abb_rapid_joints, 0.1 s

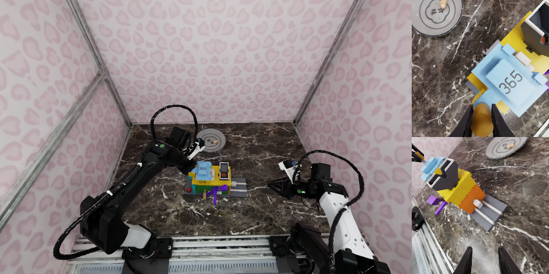R joints -18 50 36 -53 -55 -32, 204 -224 162, 44 72 -54, 57 -69 -45, 27. L joints -28 79 74 -58 9 19, 281 125 203, 31 -34 -89, -75 -66 -1, 23. Camera -140 64 874, 66 -1 -75, -2 -100 0
T_ROB_R: MoveAbsJ [-17.9,50.5,35.8,-53.1,-55.4,-32.4], vmax, fine, tool0;
T_ROB_R: g_MoveTo 27.3;
T_ROB_L: MoveAbsJ [-28.5,79.4,74.1,-57.6,8.8,19.0], vmax, fine, tool0;
T_ROB_L: g_MoveTo 23.1;

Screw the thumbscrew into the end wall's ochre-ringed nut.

T_ROB_R: g_MoveTo 27.6;
T_ROB_L: MoveAbsJ [-28.7,78.9,72.3,-55.6,8.5,19.0], vmax, fine, tool0;
T_ROB_L: g_MoveTo 0.0;
